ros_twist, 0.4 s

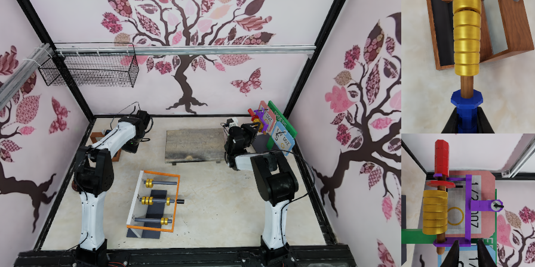R 497 -326 192, 67 -74 0, 0 0 100, 23. L 476 284 82, 24 49 -84, 97 -15 19, 20. Camera -124 -51 889, 64 -2 -77, -2 -100 0

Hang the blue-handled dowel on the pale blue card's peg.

right_twist: {linear: {x: -0.003, y: 0.002, z: -0.005}, angular: {x: 0.03, y: 0.02, z: 0.00}}
right_gripper: {position: 0.024}
left_twist: {linear: {x: -0.047, y: -0.068, z: 0.076}, angular: {x: -0.03, y: -0.26, z: -0.67}}
left_gripper: {position: 0.000}
